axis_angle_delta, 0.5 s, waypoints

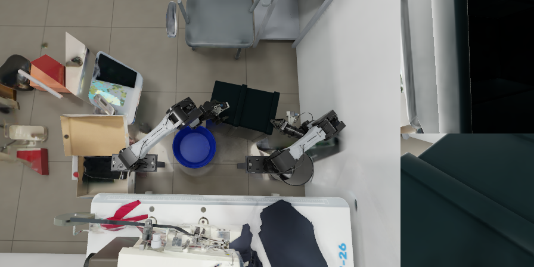R -318 128 495, -34 79 -52, 92 40 1, 89. L -265 448 416, -49 -73 -47, 14 47 -87, 73. Camera 18 -6 1705, -16 0 -99, -2 100 0

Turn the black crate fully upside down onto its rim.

right position: 3.0 -8.5 -2.5; rotation: -0.64 -0.40 0.66 10.3; gripper: 8.9
left position: 0.0 0.0 0.0; rotation: 0.15 -0.86 0.49 0.4; gripper: 7.4
